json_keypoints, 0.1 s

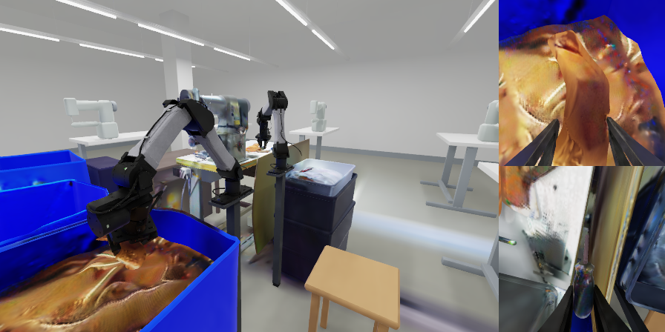R 271 -493 84, 14 -21 -97, -98 -19 -10, 27. L 51 641 -5, 50 -2 -87, -19 -98 -9, 66. Camera -524 910 369, 53 -81 -26, -84 -55 0
{"right": {"points": [254.4, -467.6, 199.9, 294.3, -488.7, 86.2, 248.2, -497.7, 81.5]}, "left": {"points": [-9.2, 643.5, 98.6, 42.6, 599.4, -9.3, 59.1, 683.4, -1.3]}}

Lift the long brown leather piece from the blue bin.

{"right": {"points": [229.2, -479.8, 225.4, 256.7, -504.8, 110.9, 237.3, -509.3, 108.9]}, "left": {"points": [2.8, 619.7, 135.4, 60.6, 586.9, 32.8, 68.7, 632.8, 33.3]}}
